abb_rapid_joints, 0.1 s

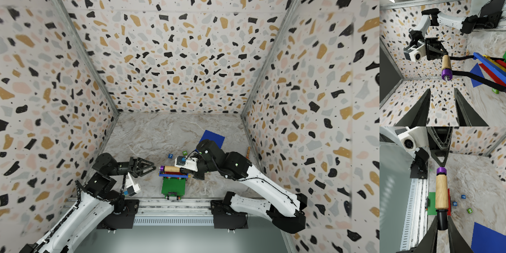R joints 56 57 71 -59 -18 -28, 106 -52 284, 12 72 -69, 99 -4 13, 18. L joints -23 29 25 5 64 93, 114 95 290, 8 -100 1, 6 0 -100, 43. Camera -133 -52 872, 64 -3 -76, 0 -100 4
T_ROB_R: MoveAbsJ [56.3,57.4,70.5,-58.7,-17.8,-27.6], vmax, fine, tool0;
T_ROB_R: g_MoveTo 17.6;
T_ROB_L: MoveAbsJ [-22.8,28.8,25.1,4.5,63.7,92.6], vmax, fine, tool0;
T_ROB_L: g_MoveTo 42.8;

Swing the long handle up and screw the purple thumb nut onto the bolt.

T_ROB_R: MoveAbsJ [63.5,54.7,67.9,-56.8,-10.6,-24.7], vmax, fine, tool0;
T_ROB_R: g_MoveTo 0.0;
T_ROB_L: MoveAbsJ [-22.1,28.5,25.0,1.9,66.8,93.0], vmax, fine, tool0;
T_ROB_L: g_MoveTo 43.5;
